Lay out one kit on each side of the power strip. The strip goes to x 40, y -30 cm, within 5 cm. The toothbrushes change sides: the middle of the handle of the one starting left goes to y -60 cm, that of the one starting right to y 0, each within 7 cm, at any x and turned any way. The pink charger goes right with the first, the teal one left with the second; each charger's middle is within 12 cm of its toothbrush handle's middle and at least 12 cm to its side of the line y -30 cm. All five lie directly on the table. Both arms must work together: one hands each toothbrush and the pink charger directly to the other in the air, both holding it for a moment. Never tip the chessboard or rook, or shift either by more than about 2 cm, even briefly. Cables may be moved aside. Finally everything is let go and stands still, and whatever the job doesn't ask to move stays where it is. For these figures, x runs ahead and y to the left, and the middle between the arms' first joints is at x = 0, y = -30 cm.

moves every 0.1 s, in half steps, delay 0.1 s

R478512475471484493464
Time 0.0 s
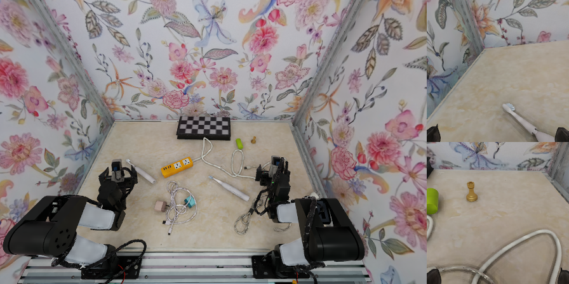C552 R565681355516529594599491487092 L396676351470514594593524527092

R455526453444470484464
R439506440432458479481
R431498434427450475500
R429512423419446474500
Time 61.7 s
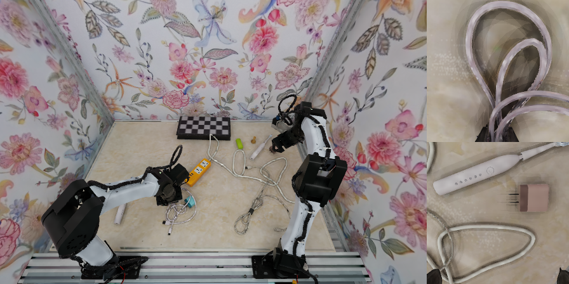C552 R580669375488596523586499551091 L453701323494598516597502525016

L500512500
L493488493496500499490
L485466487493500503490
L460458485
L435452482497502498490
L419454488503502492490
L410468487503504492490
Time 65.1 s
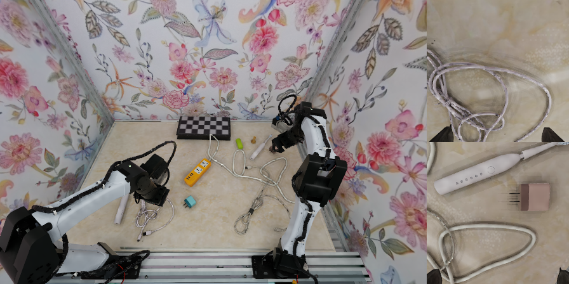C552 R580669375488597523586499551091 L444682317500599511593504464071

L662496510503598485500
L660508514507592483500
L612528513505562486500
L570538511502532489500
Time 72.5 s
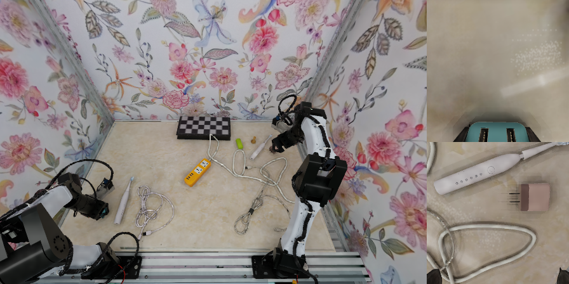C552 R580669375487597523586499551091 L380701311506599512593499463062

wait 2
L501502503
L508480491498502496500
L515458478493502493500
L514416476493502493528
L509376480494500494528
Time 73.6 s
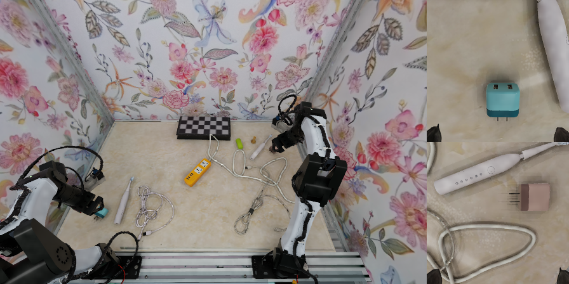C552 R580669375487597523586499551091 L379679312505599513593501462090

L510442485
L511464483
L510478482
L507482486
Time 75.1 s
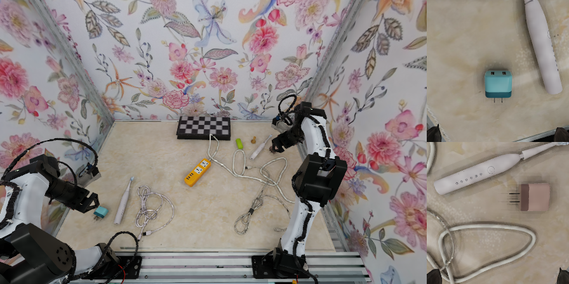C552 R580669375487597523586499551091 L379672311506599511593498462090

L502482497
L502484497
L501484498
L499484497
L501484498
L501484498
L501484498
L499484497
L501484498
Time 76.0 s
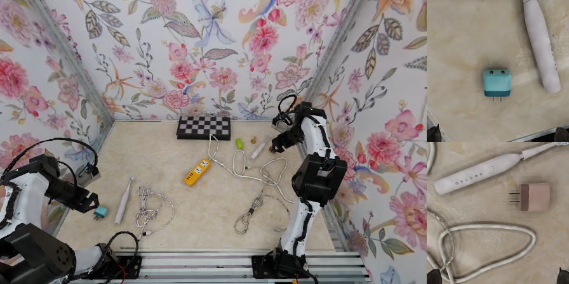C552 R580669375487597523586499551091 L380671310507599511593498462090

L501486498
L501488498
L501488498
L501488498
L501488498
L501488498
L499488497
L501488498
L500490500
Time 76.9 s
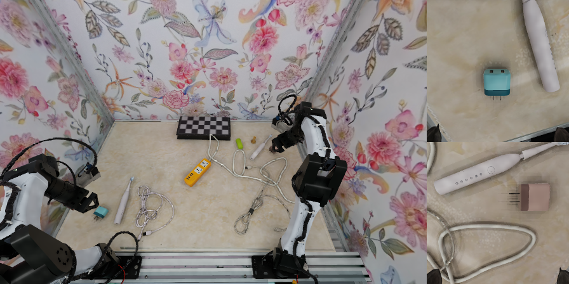C552 R580669375487597523586499551091 L380670310506599511593498462090

L500494500
L500494500
L500494500
L500494500
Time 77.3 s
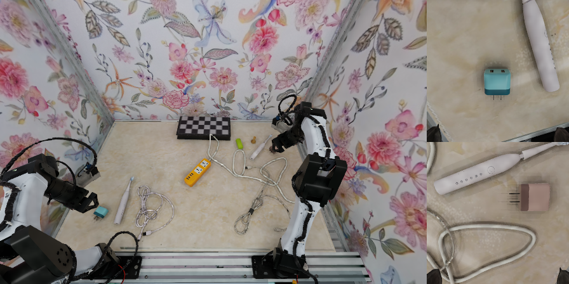C552 R580669375487597523586499551091 L380670310506599511593499462090

L500494500
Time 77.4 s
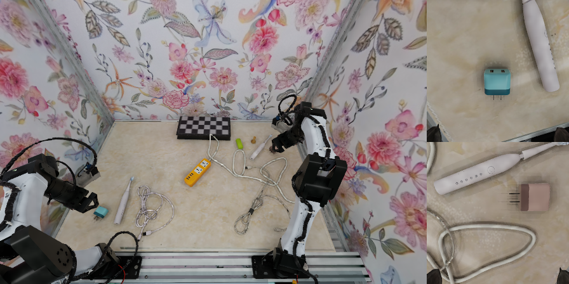C552 R580669375487597523586499551091 L380670310506599511593499462090

done
